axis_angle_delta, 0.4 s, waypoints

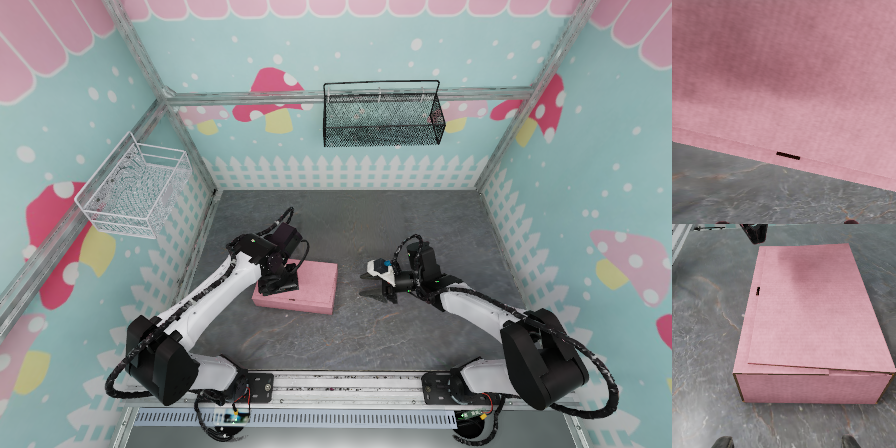R 246 -49 132, 7 92 -38, 100 -8 -1, 49. L 230 178 143, 10 -5 -99, 18 -98 6, 50. Camera -89 23 881, 59 1 -80, 1 -100 -1

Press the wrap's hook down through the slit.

right position: 0.0 0.0 0.0; rotation: -0.11 0.39 0.92 0.7; gripper: 5.0
left position: -0.3 -0.1 2.6; rotation: -0.53 -0.84 -0.10 4.9
